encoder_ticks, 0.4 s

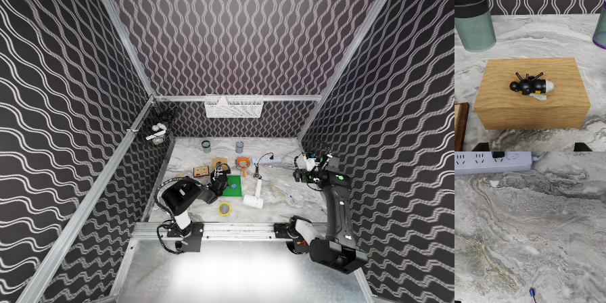R joints -18 57 64 -64 -11 -16, 241 -351 228, 57 0 -82, 0 -100 0, 93. L joints -43 99 28 44 -42 -18, 347 125 76, 94 3 -34, 2 -100 -3, 58. Camera -126 58 887, 63 1 -78, 1 -100 -1
1839,2696,2775,1324,1923,1871,93,1554,3173,2365,2545,1569,1844,58

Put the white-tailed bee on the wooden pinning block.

1839,2696,2775,1324,1923,1871,93,1531,3262,2317,2783,1522,1891,59
